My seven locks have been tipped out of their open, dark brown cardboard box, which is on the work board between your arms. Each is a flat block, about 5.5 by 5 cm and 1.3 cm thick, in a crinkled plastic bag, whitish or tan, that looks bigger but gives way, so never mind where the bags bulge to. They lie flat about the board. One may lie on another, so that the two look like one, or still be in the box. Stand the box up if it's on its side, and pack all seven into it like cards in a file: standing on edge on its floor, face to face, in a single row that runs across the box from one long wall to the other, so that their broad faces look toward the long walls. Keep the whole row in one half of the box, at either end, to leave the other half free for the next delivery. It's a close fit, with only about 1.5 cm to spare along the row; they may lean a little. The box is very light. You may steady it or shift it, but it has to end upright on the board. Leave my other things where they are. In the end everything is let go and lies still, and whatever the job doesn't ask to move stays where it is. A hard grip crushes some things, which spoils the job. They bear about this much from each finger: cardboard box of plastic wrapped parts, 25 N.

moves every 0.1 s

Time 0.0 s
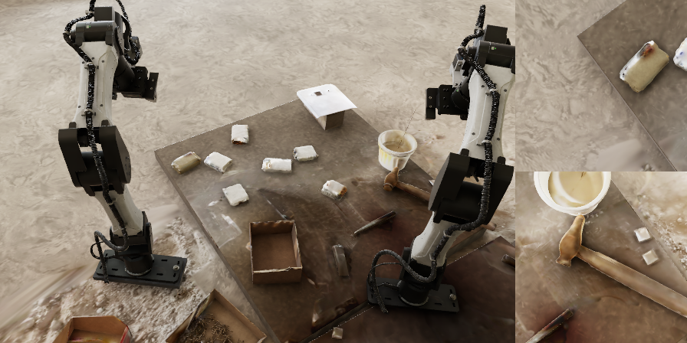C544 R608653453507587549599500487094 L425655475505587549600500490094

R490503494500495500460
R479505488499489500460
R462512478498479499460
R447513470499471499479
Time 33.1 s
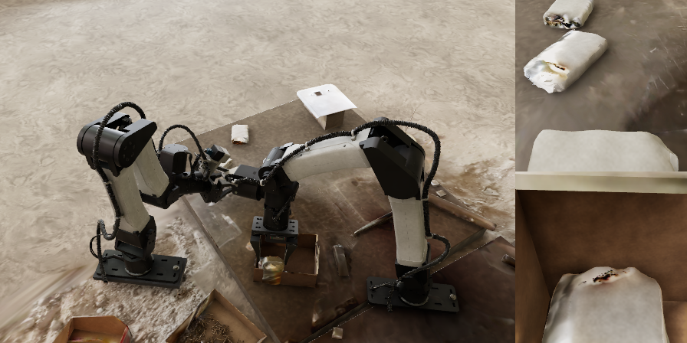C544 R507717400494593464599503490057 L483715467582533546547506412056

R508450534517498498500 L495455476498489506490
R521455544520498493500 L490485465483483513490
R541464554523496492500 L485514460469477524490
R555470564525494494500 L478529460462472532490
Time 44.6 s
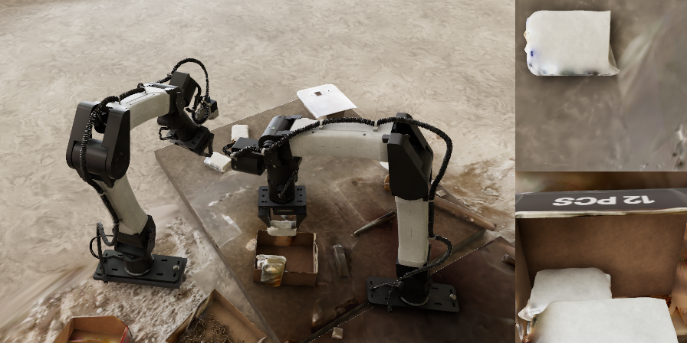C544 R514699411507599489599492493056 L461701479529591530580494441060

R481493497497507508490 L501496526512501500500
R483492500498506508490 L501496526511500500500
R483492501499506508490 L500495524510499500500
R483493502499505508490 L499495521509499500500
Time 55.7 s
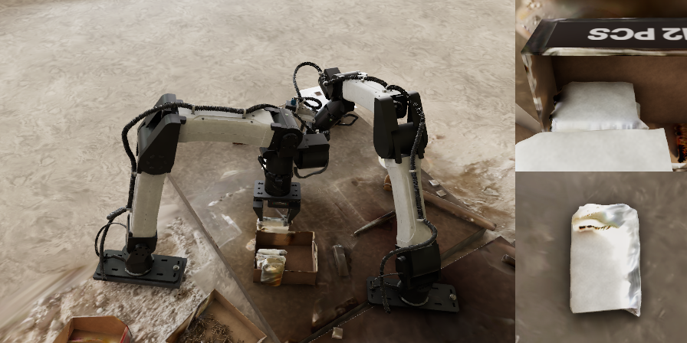C544 R529709494443582503512505599089 L509700413496598481600503494056

R476501510512494531500 L499529497480499499490
R474495511514494532500 L498534492483501498490
R474496510513494533500 L498536490487501497490
R476500508510494531500 L500534489491501497490
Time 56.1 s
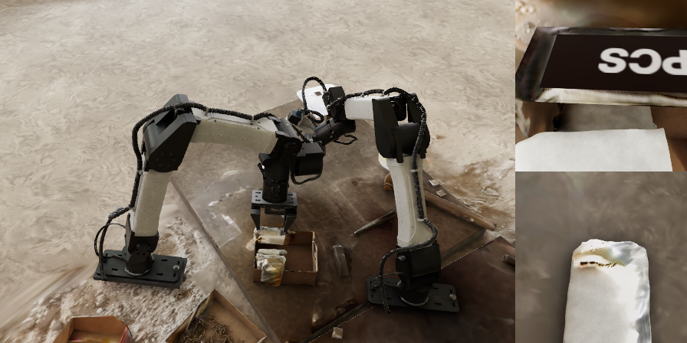C544 R523717494423563504507502600089 L507710413493594466600505495056

R478506507508495530500 L501531489494500496490
R483514505504496524500 L503524490496500496490
R488520501501497518500 L503518490496500496490
R492516501500498513500 L503513490496499497490
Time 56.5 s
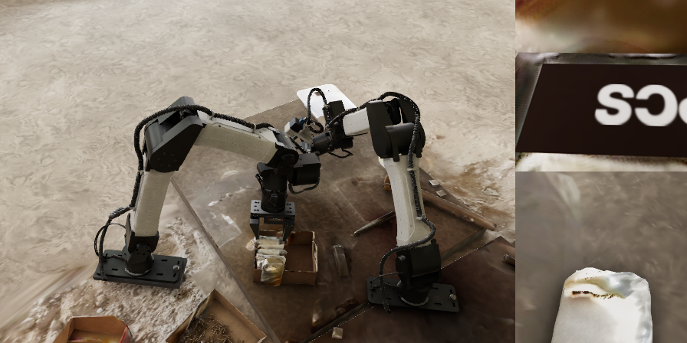C544 R519723495412547504504499600089 L507717412495594465600503495056

R494507501501499510500 L501510489496499498490
R496505500500499507500 L499508489496499499490
R498508498499499505500 L499507490496499500490
R499511497497499504500 L498506490496499500490
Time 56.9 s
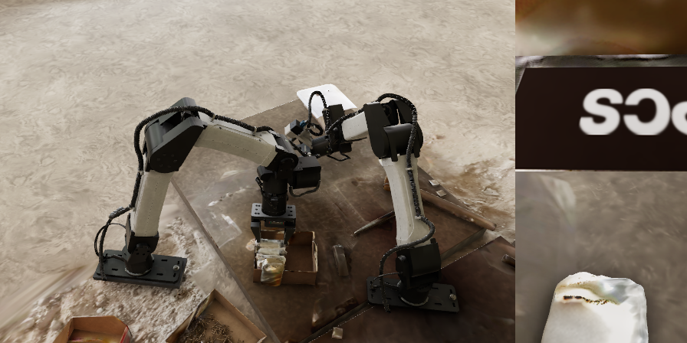C544 R518724496410543504503497600089 L508718411496594465600501494056

R499513496497500503500 L498506490496498500490
R499512496497500503500 L497506491496498500490
R499511496497500503500 L497506491496498501490
R499513495496500503500 L497505492496498501490
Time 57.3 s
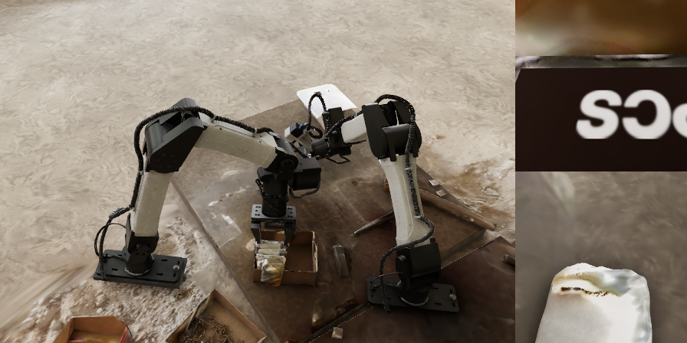C544 R518726496410543504504497600089 L508718411497594465600501494056

R499512494496500503500 L497504492496498500490
R500509494496499503500 L497504492496498500490
R499506495497499503500 L497504492496498500490
R499505496497499502500 L498502494497499500490
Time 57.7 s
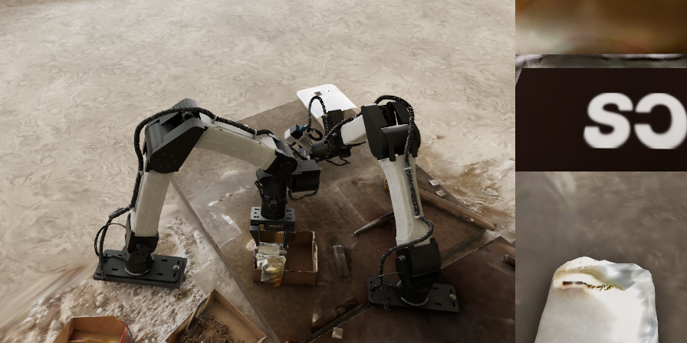C544 R518728496410543504504498600089 L507720410496593464600502495056

R500505496497499502500 L500500496
R500505496497499502500 L499499497
R500505497497500502500
R500505498
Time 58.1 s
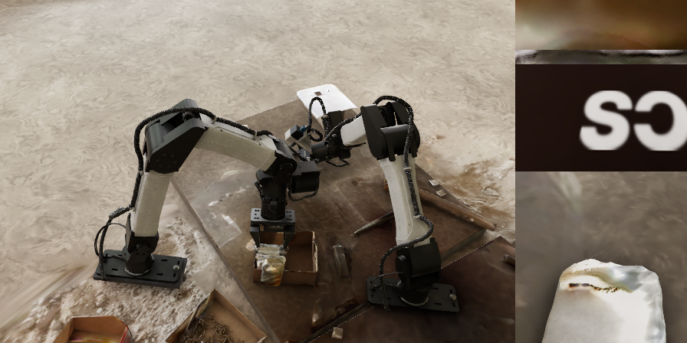C544 R517728495409541502503500600089 L507720409497593463600501495056

R501504499
R501504499
R501504499
R501504499
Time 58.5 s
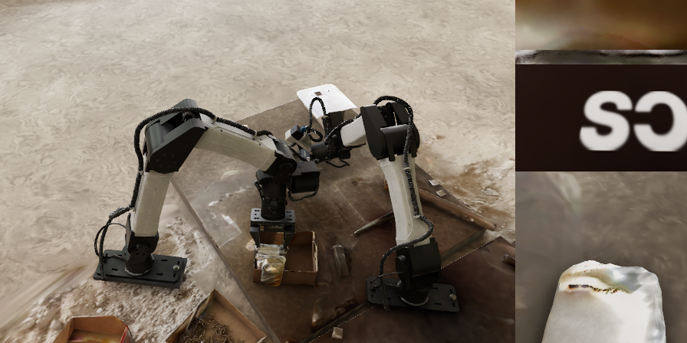C544 R517728495408540502503500600089 L507720409497593463600501495056

R501504499
R501504499
R501504499
R501504499
R501504499
R501504499
